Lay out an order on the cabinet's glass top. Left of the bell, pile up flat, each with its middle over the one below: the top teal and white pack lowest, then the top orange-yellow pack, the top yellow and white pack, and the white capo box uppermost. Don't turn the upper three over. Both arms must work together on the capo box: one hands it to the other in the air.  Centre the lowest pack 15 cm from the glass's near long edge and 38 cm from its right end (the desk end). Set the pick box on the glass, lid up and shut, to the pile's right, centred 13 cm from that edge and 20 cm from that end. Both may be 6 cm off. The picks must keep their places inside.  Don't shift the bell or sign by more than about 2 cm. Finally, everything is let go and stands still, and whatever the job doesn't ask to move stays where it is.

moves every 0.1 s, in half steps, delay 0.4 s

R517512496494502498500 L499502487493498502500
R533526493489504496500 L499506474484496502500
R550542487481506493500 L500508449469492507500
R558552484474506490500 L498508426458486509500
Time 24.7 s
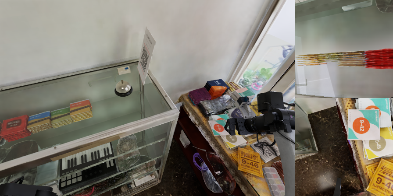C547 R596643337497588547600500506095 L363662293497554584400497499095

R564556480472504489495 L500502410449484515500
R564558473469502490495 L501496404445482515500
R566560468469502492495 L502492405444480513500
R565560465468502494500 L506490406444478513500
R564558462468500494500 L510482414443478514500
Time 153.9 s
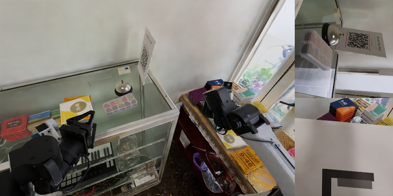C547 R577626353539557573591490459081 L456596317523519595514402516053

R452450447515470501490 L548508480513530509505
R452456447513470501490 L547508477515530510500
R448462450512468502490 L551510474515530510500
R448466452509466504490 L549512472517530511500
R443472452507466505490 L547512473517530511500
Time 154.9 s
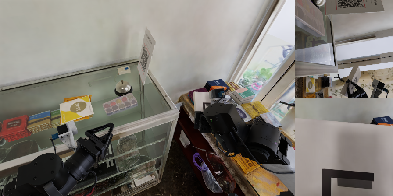C547 R553613335503548588600495500081 L470601309552510585526403496060

R440492460499468508490 L530510473515522506500
R436498460498470506490 L524510477515518506500
R429502457496468505490 L525514475515518506500
R428502459495468507490 L525516475513518505500
R425508456493468506490 L522516476513518505505
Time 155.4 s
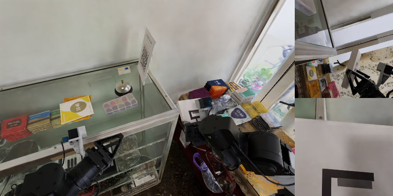C547 R540612326483548586597495522081 L477605304564506577529406484064

R424508452493468506490 L520514476513516505505
R421510448493466506490 L520514476513518505500
R420512446492466503490 L521510485511514504500
R421514444492466503490 L519506496507508503500
R419516439490466503490 L519502501506506502500
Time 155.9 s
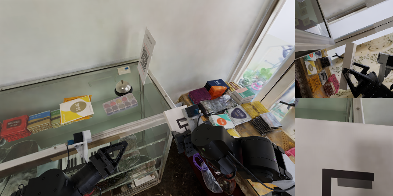C547 R529615319469552580592495539081 L480607300570503571529408475066

R439508453493474506490 L516502502504504501500
R442476473493480506490 L522506504503504503500
R442446488495482507490 L529510509502506505500
R453446493497486507490 L529512509502506507500
R478478491497488501490 L532512510502506507500
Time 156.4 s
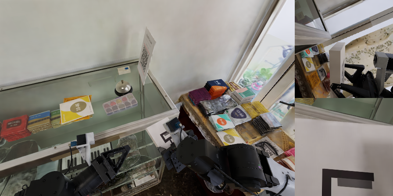C547 R514620308455558568581495558081 L482608298574500567528409470068

R500504489496492494490 L538510508502508505500
R504506491497494497490 L539508515503506503500
R500500494 L543508521503506503500
R498500493 L545508522503508503500
R500500494 L546506520503508503500
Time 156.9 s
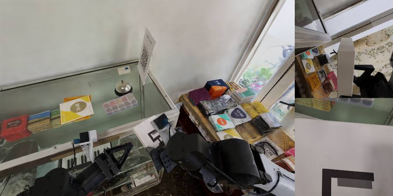C547 R505613306448557563577498564081 L484608300574501568528409470068

R500500494 L541506516503508503500
R501500496 L531504508504508501500
L525502507504508501500
R503496499 L522500509504506501500
R503492499 L524502511504506501500
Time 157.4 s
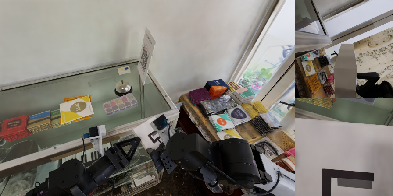C547 R505614306448559562576498565081 L490609305573502568529409471068

R500492500 L525504512504506501500
R500494500 L525502512504506501500
R497496501 L521500508504506501500
R497498501 L518502505504504501500
R497498501 L512502502504504501500
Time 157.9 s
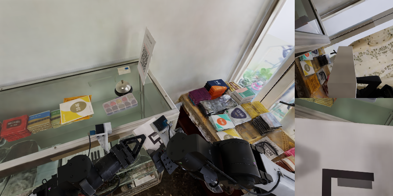C547 R505614305448559561575498566081 L493609307574502567529409470068

L508500501
L506500500
L508502501
L506504500
L506504502
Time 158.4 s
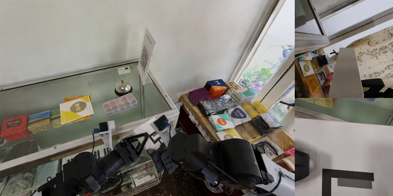C547 R505614305447559561575498566081 L495609308575502567529409470068

L504506501
L502504501
hold
hold
hold
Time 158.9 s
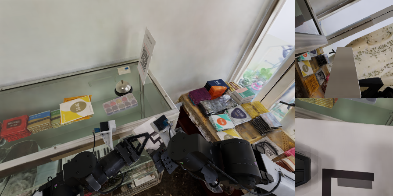C547 R505614305447559561575499566081 L496609308575501566528410468068

hold
L500500500500500500460
L500500500500500500460
L500500500500500500460
L500500500500500500471
L500500500500500500479
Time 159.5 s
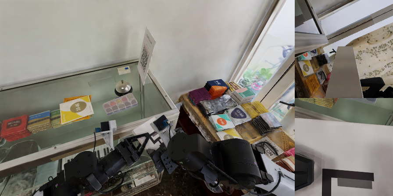C547 R505614305447559561575499566081 L496609308576501565529410468059

L500498500498500499483
L500498500498500499484
L498498499498500499484
hold
hold
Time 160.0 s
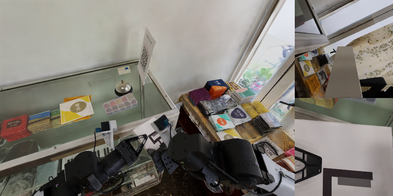C547 R505614305447558561575499566081 L496610308576501565530410468018

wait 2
R499500502501500498515
R499500502501500498515
R499500502500500500514
L498492499
R497502497 L498486499
R497504497 L498486499504500495490
R504498489501498503500 L498488499
R511494483505498504500 L498490499
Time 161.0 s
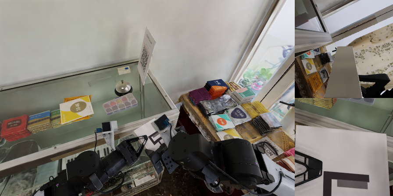C547 R505613306447558562576498566094 L496611308576504565531410470017

R519488477508500507500 L498490499
R525478475511500511500 L498492499
R530472477512502513500 L485480511494494500490
R532474483513506516500 L470470523486488503490
R543478482514512514500 L450460534477478504490
